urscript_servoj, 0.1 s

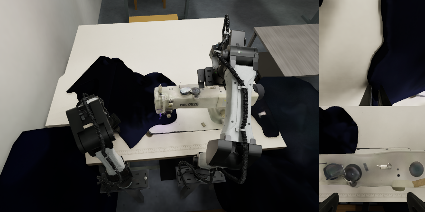R joints -14 78 98 -85 -6 -12, 274 -216 306, 45 0 -89, 0 -100 -1, 94. L joints 21 96 50 -50 17 -11, 237 206 15, 0 -31 -95, 55 -79 26, 9. Camera -168 22 838, 55 -4 -84, -8 -100 -1
servoj([-0.2416, 1.3598, 1.7175, -1.4750, -0.1077, -0.2116]) # right
rq_move(0) # right
servoj([0.3731, 1.6815, 0.8727, -0.8742, 0.2905, -0.2000]) # left
rq_move(231) # left

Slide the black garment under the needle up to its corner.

servoj([0.3702, 1.6596, 0.8721, -0.8746, 0.2995, -0.2172]) # left
rq_move(255) # left
